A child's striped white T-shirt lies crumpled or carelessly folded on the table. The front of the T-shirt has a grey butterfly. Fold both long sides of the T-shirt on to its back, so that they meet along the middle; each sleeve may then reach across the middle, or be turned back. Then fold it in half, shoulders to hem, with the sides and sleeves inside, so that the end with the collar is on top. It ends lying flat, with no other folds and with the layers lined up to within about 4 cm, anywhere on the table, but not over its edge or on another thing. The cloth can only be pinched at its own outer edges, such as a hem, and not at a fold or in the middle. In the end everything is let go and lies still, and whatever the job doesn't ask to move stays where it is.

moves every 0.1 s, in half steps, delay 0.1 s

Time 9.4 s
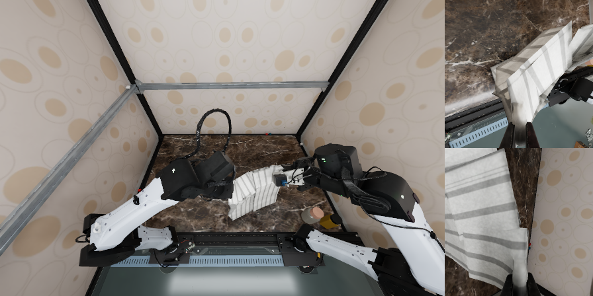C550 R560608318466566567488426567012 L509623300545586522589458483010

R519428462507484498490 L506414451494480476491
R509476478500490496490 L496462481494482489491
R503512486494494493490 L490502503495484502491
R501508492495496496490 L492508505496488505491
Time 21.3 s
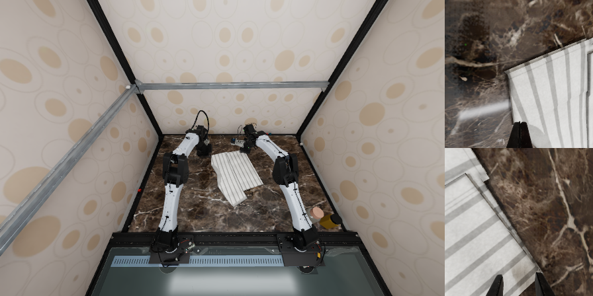C550 R536688405473590533532476592031 L481688387536593507593464501000

R493434461494548517500 L489426455530528490500
R491448451492544514500 L493422450538536485500
R483458444496542511500 L498424448545542483514
R477458448500540511500 L503428454550546481510
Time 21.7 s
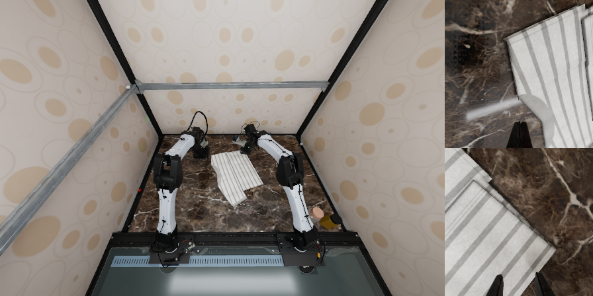C550 R537685397475592530553488584031 L478682377538592508592462489001

R478454455503542510505 L504434455554546482524
R481452461505542508505 L504436455556546483516
R485452462507542509505 L504436455555546485520
R486456458505542508500 L504434455557546485512
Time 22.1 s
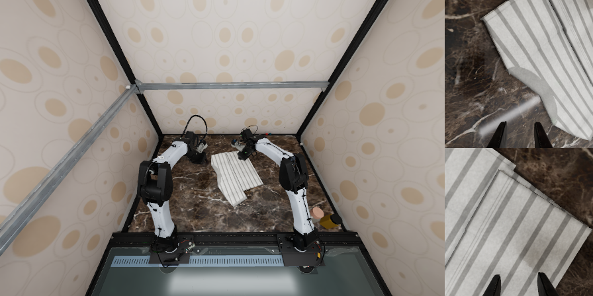C550 R534686386478594526566494575036 L476676366546587515585461465028

R484458458507542509500 L504436455557546485507
R483458459507542509500 L505440448556546487500
R483462459508542507500 L505440448557546490500
R483462459508542507500 L504440446557546490500
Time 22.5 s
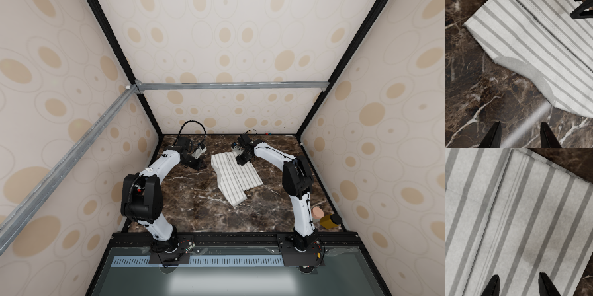C550 R532686376482595525578498563038 L474671356553581524575468442037

R491460479510534506500 L508450467546536492500
R492462482512532507500 L508454469541532492500
R495462485512530507500 L509460471539530493500
R497464480510528506500 L506466462537528493500
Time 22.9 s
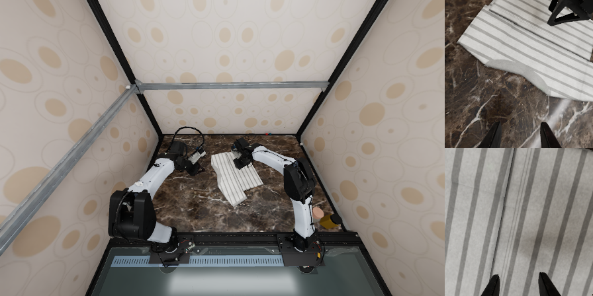C550 R529686369484595525586501551038 L473666350558576529565479427037

R494462489513520505500 L507466475531522492500
R493460495515518506500 L510466480531522492500
R497462497513518505500 L509470482526520493500
R498464495514518503500 L508472479524518494500
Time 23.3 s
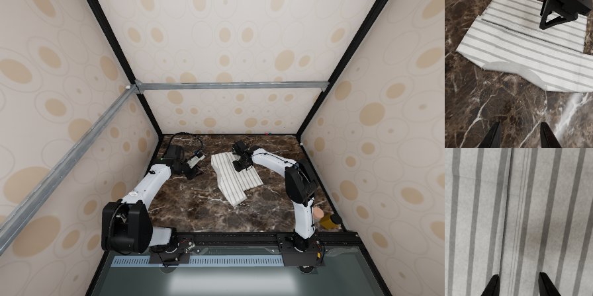C550 R528687365486596525590502544038 L472664346561573532559486420037

R495464496514516503500 L508470479524516494500
R498464495514514503500 L508470479524516494500
R497464497513514505500 L508474479522516493500
R499464497513514505500 L508474479522516493500
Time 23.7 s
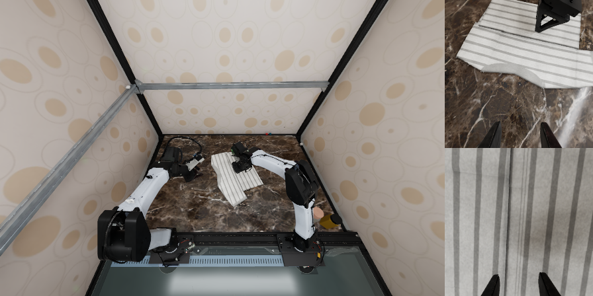C550 R528687363487596526592502539038 L472662343562571534554493416037

R499464502514512503500 L510478485518514492500
R498464506514508503500 L511480489514512492500
R499464508514506503500 L511482494512508492500
R501464509514506503500 L510482495511508494500
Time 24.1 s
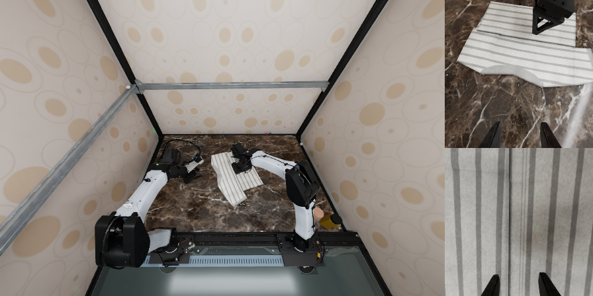C550 R527687361488596526593503536038 L472661341564569535551497414037

R501464509515504501500 L510482495509506493500
R501464509515504501500 L510482495509506493500
R501468509514504503500 L508484497508506495500
R499478508510502502500 L505490498506504496500
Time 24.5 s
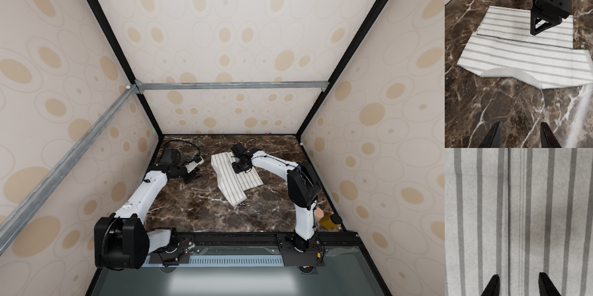C550 R527684361487595529594502534038 L473660341565567535549498413037

R502494505 L502496501
R501504503
R500506500
R499506497
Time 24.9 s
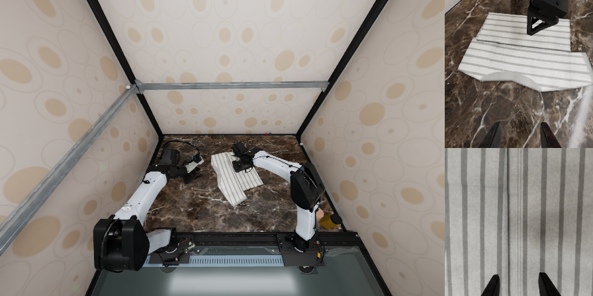C550 R528681362487594533594501534038 L473659341567565536548499412037

R499506497
R501506498
R501506498
R501506498
R500504500
R500504500
R500504500
R488526508
R478542517
R472554522498502499500
R472552523
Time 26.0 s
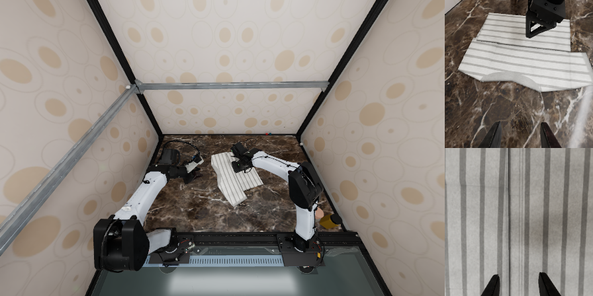C550 R526685363488594532594501534038 L473659341567565536548499412037

R477526521
R482514519505502504500
R487512517505502504500
R488518515
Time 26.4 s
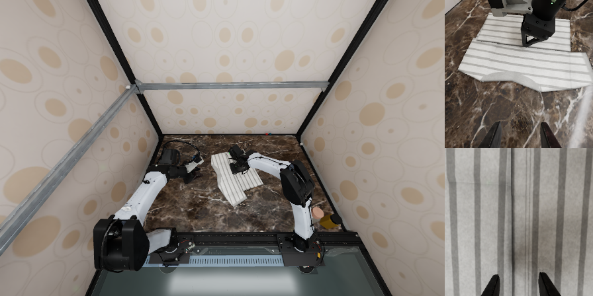C550 R524691364488594531594501534038 L473659341567565536548499412037

R492526510
R496532505
R497528501
R500530500
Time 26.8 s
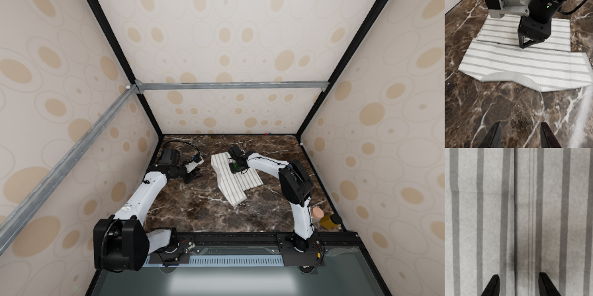C550 R523692366487594533594502534038 L473659341567565536548499412037

R500532500
R500532500
R501528498
R501522498
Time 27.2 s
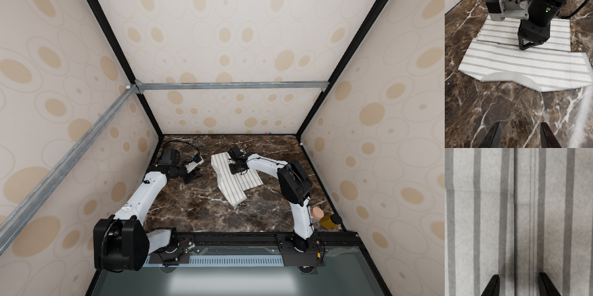C550 R523694366487593533594502534038 L473659341567565536548499412037

R500516500
R501516498
R501516498
R501514498
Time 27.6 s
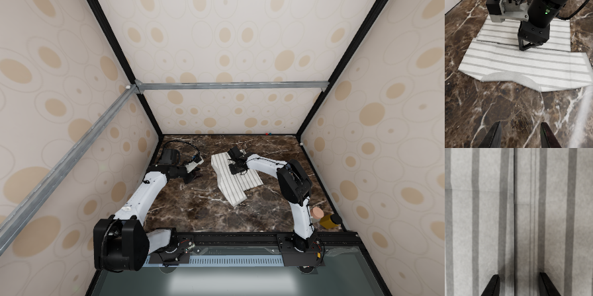C550 R523695366487593533594502533038 L473659341567565536548499412037

R501510498498500499462
R501510498498500499462
R502510494496500499484
R502508494496500499489
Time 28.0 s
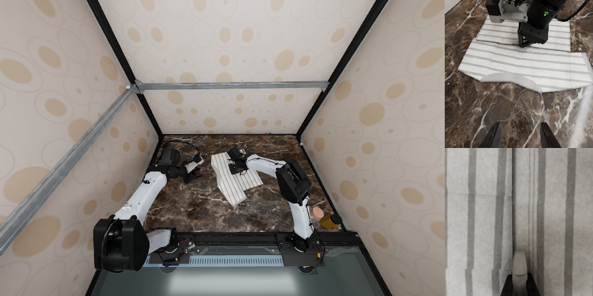C550 R523695367487593534594501533012 L473659341567565536548499412037

R503508493496500499489
R503508493496500499489
R503508493
R502508494
R502508494
R502506494
R502506494
R504506495
R504506495
R504506495
R504506495
R504506495
R504506495
R504506495
R503504497
R503504497
R503504499
R503504499
R503502499
R503504499
R503502499
R503502499
R503502499
R503502499
R503502499
R514458503495500509490
R524414509493500519490
R530372511490498526490
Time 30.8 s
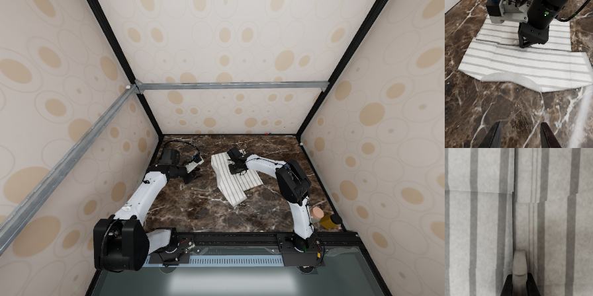C550 R523696366487593533594501533012 L473659341567565536548499412037

R535332522495498535490
R517340528506498530490
R496358528518496526490
R492346527518494531490
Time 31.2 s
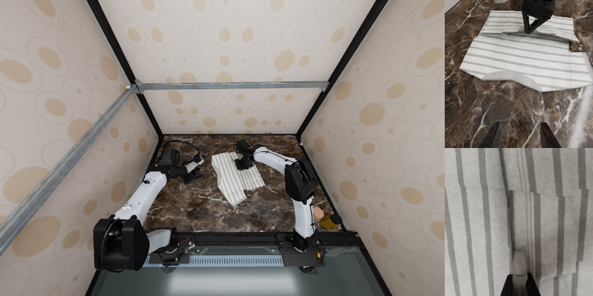C550 R531687366481596519595514528012 L473659341567565536548499412037

R496324526514494537490
R494330532519496535490
R495352535523496528490
R496344522520496531490
